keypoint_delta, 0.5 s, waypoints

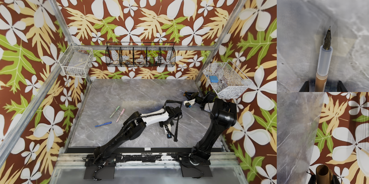R 417 774 602, -65 22 73, -17 -97 15, 16. L 216 868 362, 11 99 11, -99 12 -8, 34. Camera 884, 0 78 63, 100 0 0

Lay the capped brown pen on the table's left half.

R500500500497485502503516498 L501515498536496497469504492
